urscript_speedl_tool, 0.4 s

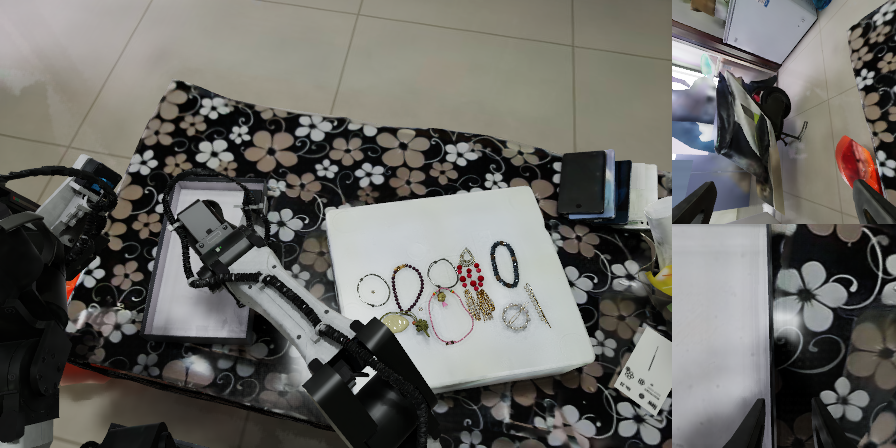R -130 764 318, 6 89 44, 100 -4 -5, 33. L -347 470 268, -43 34 84, 50 86 -9, 94. Camera 812, 0 89 45, 100 0 0

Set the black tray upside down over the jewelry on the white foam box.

speedl(in_tool([0.000, -0.001, -0.001, 0.01, 0.01, -0.01]), a=5) # right
rq_move(167) # right
speedl(in_tool([0.000, 0.000, 0.001, 0.00, 0.00, 0.00]), a=5) # left
rq_move(0) # left
